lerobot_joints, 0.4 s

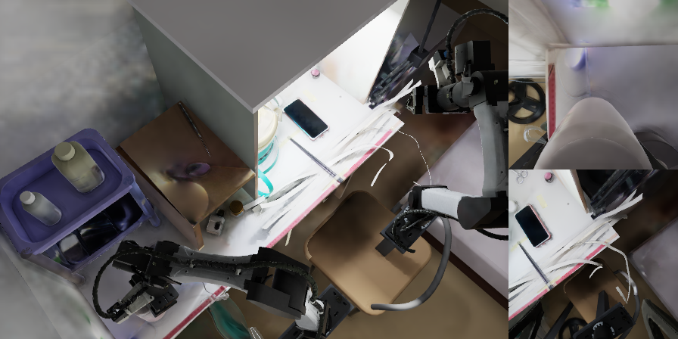R joints -40 61 81 -84 -7 -1, 172 -329 279, 42 -20 -89, -59 -80 -10, 93. L joints 32 108 82 -49 -22 -53, 311 484 102, 1 45 -89, 100 -2 0, 64. Camera 31 398 1131, 32 -30 -90, -68 -73 0
{"right_j1.pos": -40.2, "right_j2.pos": 60.5, "right_j3.pos": 81.3, "right_j4.pos": -83.8, "right_j5.pos": -6.7, "right_j6.pos": -0.7, "right_grip.pos": 100, "left_j1.pos": 32.4, "left_j2.pos": 107.6, "left_j3.pos": 82.1, "left_j4.pos": -48.6, "left_j5.pos": -22.2, "left_j6.pos": -53.2, "left_grip.pos": 69}

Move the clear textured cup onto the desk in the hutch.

{"right_j1.pos": -26.8, "right_j2.pos": 73.3, "right_j3.pos": 84.4, "right_j4.pos": -92.2, "right_j5.pos": -27.1, "right_j6.pos": 22.1, "right_grip.pos": 100, "left_j1.pos": 25.1, "left_j2.pos": 83.5, "left_j3.pos": 71.8, "left_j4.pos": -56.8, "left_j5.pos": -14.2, "left_j6.pos": -52.1, "left_grip.pos": 64}
